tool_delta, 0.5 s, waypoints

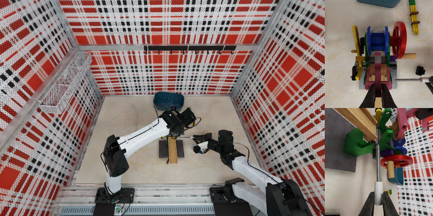R 192 758 399, -72 41 57, -3 -83 56, 11. L 56 683 414, -1 87 50, 100 0 2, 8. Camera 895, 0 77 64, 100 0 0

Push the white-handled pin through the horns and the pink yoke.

R503519496492500496489 L500500500500500500492
